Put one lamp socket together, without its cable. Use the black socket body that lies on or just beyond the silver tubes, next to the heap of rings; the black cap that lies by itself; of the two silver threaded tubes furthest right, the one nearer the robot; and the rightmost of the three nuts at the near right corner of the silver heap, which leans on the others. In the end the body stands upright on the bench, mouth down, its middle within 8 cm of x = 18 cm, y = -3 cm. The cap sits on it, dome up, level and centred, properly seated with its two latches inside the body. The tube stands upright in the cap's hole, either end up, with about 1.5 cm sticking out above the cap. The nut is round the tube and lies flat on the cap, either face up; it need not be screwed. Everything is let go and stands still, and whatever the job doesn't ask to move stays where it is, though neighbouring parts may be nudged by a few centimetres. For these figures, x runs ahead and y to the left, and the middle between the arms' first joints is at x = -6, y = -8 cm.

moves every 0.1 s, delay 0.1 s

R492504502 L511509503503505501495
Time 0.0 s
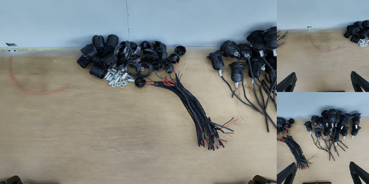C569 R588601304501587549600500498093 L411599304500588548600501498093

R484508503499499500500 L523519507507510502495
R479511504 L530523508509513502500
R479510503500500500495 L531519512512513503493
R480508503501501500495 L530515517515513503493
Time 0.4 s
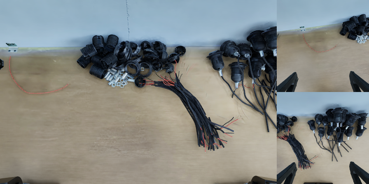C569 R582605306498589546600500503091 L420608305506586551599502486086

R481507503 L529516518515513503500
R481507503501502499500 L529516518516513503494
R480507504 L529515519517513503494
R482507504501503499500 L529513519516513503500
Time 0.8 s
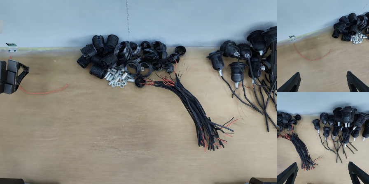C569 R574609307498589545600500505089 L430618308513581557595506470077

R482508504501503500495 L530513519517513503494
R482509504501503500495 L531513520517514503494
R482509505 L531513518517514503500
R481510505501502500500 L531512519517514503494
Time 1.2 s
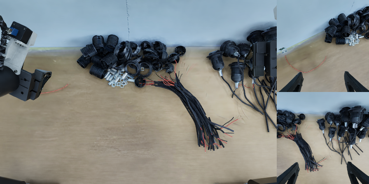C569 R567612308497589545600500507084 L440627311520575563589512457071

R481511506 L533511520518514502494
R481512506500502499500 L532510519517513502500
R481512507499502499495 L533512519517514502494
R480513508499502499495 L534513520517514502494
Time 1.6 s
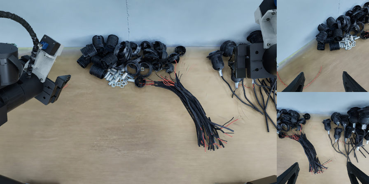C569 R561615308496589545600500508083 L449634314527569567582519447064

R481513507 L533514518516514502500
R480514506 L534514519517514501494
R480514507499502499500 L534513520517515501494
R482512507 L531511520516513500500
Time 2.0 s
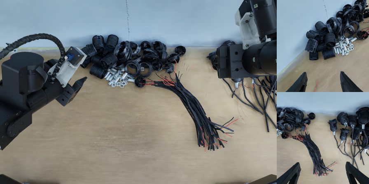C569 R552619310496590544600500510080 L460645318535563569572529437055

R481513507499502499495 L528512522513510499500
R480513506500502499495 L526514524511506497500
R481512506 L523516524509504497500
R478515507499502499500 L516508516507503497500
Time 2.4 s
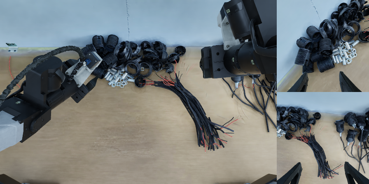C569 R545623312495590543599500512075 L467654324539560570567533433055

R475517508499502499500 L509496510507502497500
R470519509499501499495 L506489506506501497500
R468517509500501499495 L505491503504501498500
R469516510500501499494 L504495501503501499500
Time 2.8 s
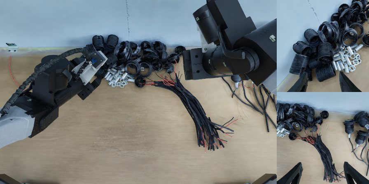C569 R535629313495592539599499514071 L468654326541557572567535434055

R469514511 L503496501
R468511512502501500500 L503496501
R467509513 L502497501
R466509513502501500495 L502498500
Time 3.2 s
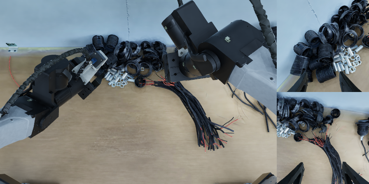C569 R525636314495593537599499516067 L468654327541556572567535434055

R466511513502501500495 L502498500
R467512512501501500495 L502498500
R468513511501500500500 L502498500
R466515511501500500494 L502498500
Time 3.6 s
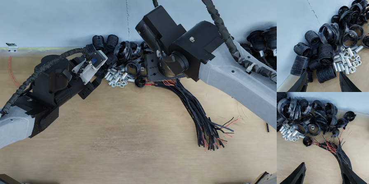C569 R514641317494593536598499518061 L468653327541556572567535435055

R466517511501500500495 L502498500
R469517510
R476514508501501499500
R485513507
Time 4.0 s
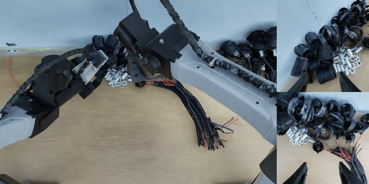C569 R504648319493594535598499520056 L469653327542555572567536435055

R492512506
R496513505
R498514503
R500517500
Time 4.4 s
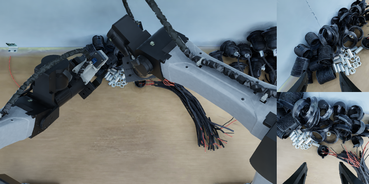C569 R501650320492593536598501520056 L469653327542555572567536435055

R501518499
R501517500
R501516500
R501515500
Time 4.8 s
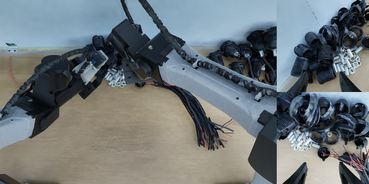C569 R501654320492593536598501520056 L469653327542555572567536435055

R501513499
R502510499
R502508499
R503508499500501497500
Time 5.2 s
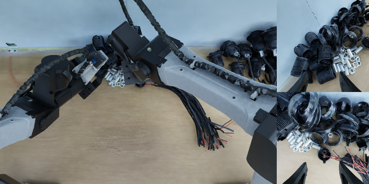C569 R500655321492593537598501520056 L469653327542555572567536435055

R503508498499501497500
R503508498499501497500
R503508498499501497500
R503508498499501497500
R503508498499501497500
R503508498499501497500
R503508498499501497500
R503507498499501497500
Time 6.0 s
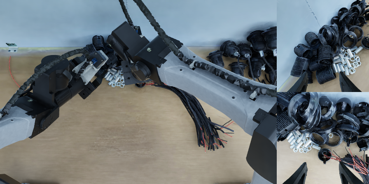C569 R500656321492593537598501520056 L469653327542555572567536435055

R503505498
R502502498
R502500498
R502500498
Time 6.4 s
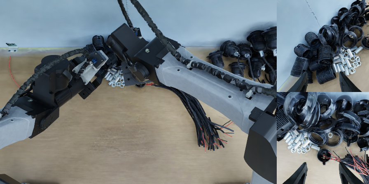C569 R500657321493593537598499519056 L469653327542555572567536435055

R502500498
R502500498
R502501498
R502501498
R502501499
R502501499
R502500499
R503512497 L506509506
R503521497 L510516512
R502523497 L512520514
R498519501 L511516517
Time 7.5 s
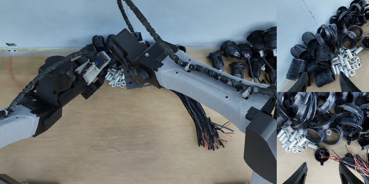C569 R502662318496594534598497519056 L471659327542557571565535433055

R495514504503500502500 L511504520502499498500
R495513504503500502500 L512499521503499498500
R496508504 L509498515503499498500
R496507504 L507501512
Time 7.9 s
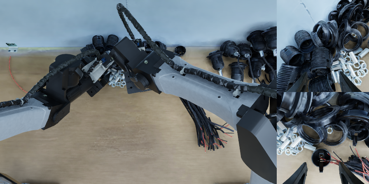C569 R502667318496594535598497519056 L473661332542556571565536433055

R497506504 L505503511
R497507503 L506504512
R498508503 L506504513
R498508503 L506503513
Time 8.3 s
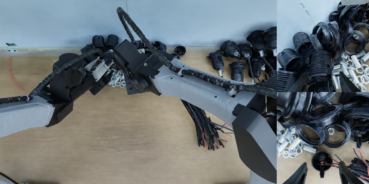C569 R502669319495593536598498519056 L475662333542556572565536434055

R498508502 L506503512
R498505502 L505502509
R498502502 L504501507
R498500503 L503500506
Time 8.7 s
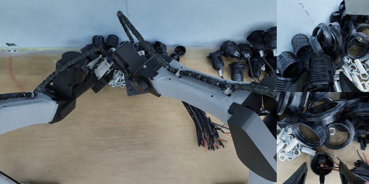C569 R502671319495593536598498519056 L475663335542555572565537434055

R498500502 L502500506
R499500502 L502501505
R499500502 L502501504
R499500502 L501502503
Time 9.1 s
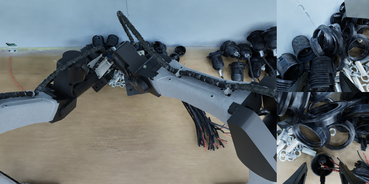C569 R502671319495593536598498519056 L476663336542555572566537434055

L501502503
L501502503
L501501503
L501501503
L501501503
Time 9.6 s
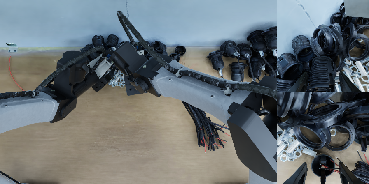C569 R501671319494593536598498519056 L476663336542555572566537434055

L501501503
L501501503
L501501502
hold
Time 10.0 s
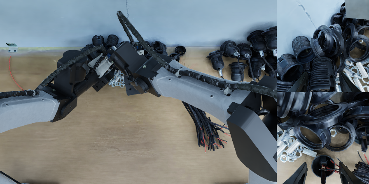C569 R501671319494593537598498519056 L476663336542555572566536434055

hold
hold
R500500500500500500495 L500501500499500500495
R500500500500500500495 L500501500499500500495
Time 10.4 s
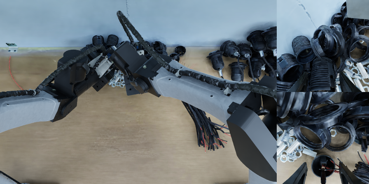C569 R501671319494593537598498519054 L476663336542555572566536434052

R500500500500500500491 L500501500500501500491
R500500500500500500491 L499502499499501500491
R500500500500500500491 L499502499499500500491
R500500500500500500491 L499501499499500500491
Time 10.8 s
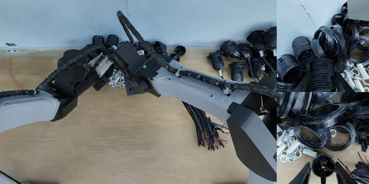C569 R501671319494593537598498519042 L476663337542555573566536435040

R500500500500500500491 L499502499499500500491
R500500500500500500491 L499501499500500501491
R500500500500500500491 L499501499500500501495
R500500500500500500495 L499501499499500500495
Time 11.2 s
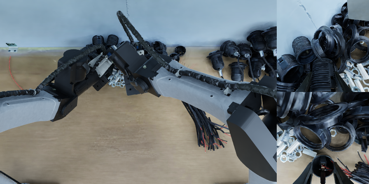C569 R501671319494593537598498519037 L476663337542555573567536435038

R500500500500500500495 L499501499499501500495
R500500500500500500495 L499501499499501500506
R500500500500500500506 L499502499
hold
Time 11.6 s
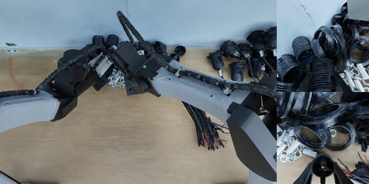C569 R501671319494593537598498519037 L476663337542555573567536435038

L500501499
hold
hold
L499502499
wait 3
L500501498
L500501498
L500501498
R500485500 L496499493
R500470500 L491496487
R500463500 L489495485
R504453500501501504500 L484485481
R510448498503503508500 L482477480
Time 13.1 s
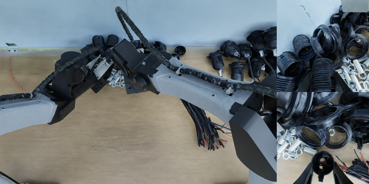C569 R501667319496593535598497519033 L475662333543555572566535434038

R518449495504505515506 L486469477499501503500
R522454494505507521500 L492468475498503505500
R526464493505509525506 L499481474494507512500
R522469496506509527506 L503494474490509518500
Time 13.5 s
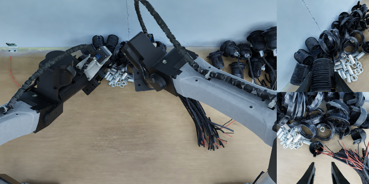C569 R510657316487591539599509512029 L472650328543555571565536433038

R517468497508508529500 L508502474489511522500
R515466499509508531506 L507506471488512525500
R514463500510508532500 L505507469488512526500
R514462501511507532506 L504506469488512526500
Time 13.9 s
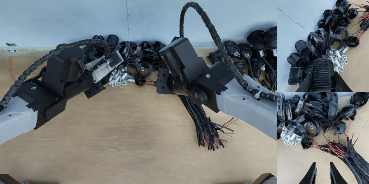C569 R520653314472585545595530501024 L478649321540570559547540421038

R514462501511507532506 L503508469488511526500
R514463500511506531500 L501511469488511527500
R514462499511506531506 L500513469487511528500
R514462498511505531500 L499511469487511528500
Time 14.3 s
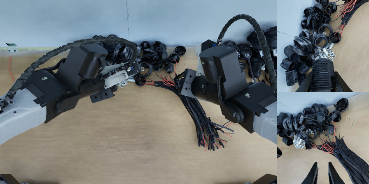C569 R530648313459573555584553493019 L483648314531583547528539412038

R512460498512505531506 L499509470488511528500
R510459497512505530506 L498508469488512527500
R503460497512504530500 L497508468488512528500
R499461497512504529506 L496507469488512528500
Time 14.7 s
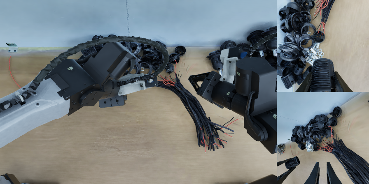C569 R536642311449557564567573488014 L489648307517592535508534406038

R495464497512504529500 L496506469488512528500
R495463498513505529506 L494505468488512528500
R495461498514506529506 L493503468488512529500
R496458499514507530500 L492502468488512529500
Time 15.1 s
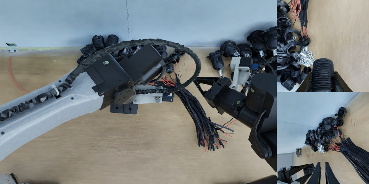C569 R537639309443541571546588486008 L494649300501597524489524403038

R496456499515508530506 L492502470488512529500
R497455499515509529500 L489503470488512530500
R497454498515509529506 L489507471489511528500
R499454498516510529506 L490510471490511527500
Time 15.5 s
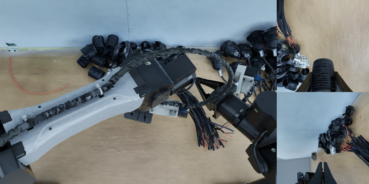C569 R536635308443523579522597488004 L500650293484597516474511404038

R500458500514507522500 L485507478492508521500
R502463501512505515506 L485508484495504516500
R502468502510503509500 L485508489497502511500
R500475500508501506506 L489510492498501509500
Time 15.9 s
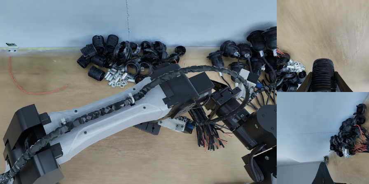C569 R536629308446510584506600492000 L501653288474596512467503406038

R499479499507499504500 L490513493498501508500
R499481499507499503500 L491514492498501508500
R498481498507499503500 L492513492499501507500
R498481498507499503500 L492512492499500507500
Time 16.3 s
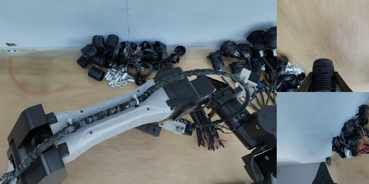C569 R536629309447509584505600493000 L502656287473596512466502406038

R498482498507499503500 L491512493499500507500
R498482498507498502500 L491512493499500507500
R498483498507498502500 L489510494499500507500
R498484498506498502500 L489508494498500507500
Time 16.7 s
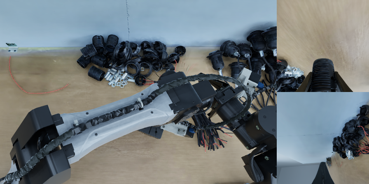C569 R536628309447508585504600493000 L503659286473596512466502406038

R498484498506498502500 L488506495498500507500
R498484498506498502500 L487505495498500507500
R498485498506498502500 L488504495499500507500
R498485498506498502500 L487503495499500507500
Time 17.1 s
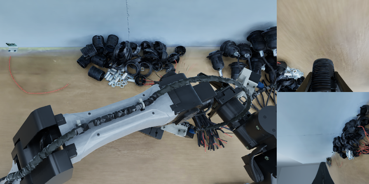C569 R536628309447508585504600494000 L504659286473596512467502406038

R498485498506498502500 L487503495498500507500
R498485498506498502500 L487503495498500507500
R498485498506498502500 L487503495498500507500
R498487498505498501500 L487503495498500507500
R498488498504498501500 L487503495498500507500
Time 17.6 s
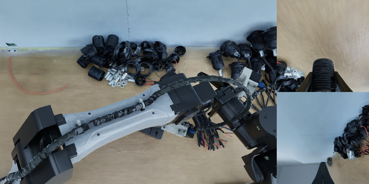C569 R536627309447506585504600495000 L504659286473596512467502406038

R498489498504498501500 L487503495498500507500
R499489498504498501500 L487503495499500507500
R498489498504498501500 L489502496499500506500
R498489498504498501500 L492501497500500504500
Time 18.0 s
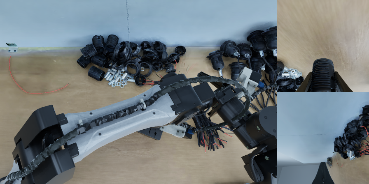C569 R536627309447506585504600495000 L502660286470595511467500406038

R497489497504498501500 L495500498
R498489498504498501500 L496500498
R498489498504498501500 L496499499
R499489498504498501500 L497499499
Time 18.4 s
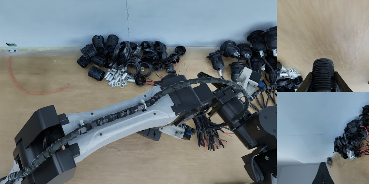C569 R536627309447506585504600495000 L501660285469594511467500406038

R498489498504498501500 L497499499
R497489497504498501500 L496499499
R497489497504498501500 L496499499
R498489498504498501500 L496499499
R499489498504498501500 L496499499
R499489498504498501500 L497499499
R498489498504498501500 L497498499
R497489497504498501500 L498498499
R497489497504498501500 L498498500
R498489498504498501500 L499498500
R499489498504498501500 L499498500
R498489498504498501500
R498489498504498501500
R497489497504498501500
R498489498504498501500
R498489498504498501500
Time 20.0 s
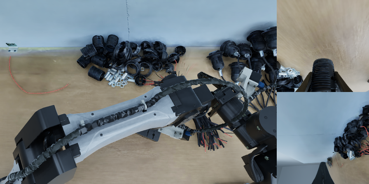C569 R536627309447506585504600495000 L500660285467594511467499406038

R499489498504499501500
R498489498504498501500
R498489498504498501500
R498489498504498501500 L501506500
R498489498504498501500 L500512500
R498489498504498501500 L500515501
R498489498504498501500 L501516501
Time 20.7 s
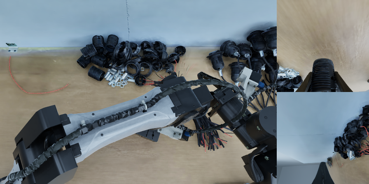C569 R536627309447506585504600495000 L499662285466593510467498406038

R498489498504498501500 L503514502
R498489498504498501500 L503514502
R498489498504498501500 L503514502
R498489498504498501500 L503514502
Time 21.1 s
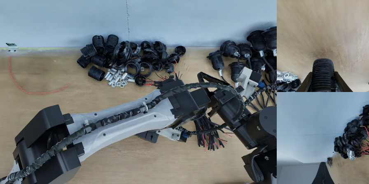C569 R536627309447506584504600495000 L499664285467594511467499406038

R498489498504498501500 L502515502
R498489498504498501500 L502513502
R498490498504499501500 L501511501
R498490498504499501500 L502508502
